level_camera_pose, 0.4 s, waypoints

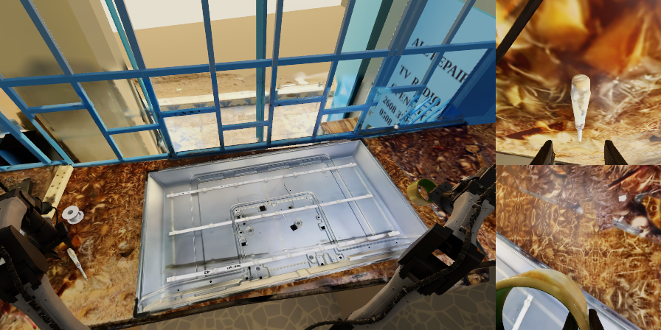R 639 743 462, 21 81 54, 61 33 -73, 11. L -608 835 315, 19 96 -20, 71 0 71, 42. Camera 890, 0 77 64, 100 0 0
R660686365521581554561533427011 L348709329519596480571500571042

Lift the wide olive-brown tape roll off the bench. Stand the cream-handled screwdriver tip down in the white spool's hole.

R660686365521581555560533428000 L348720330519596480571500570042
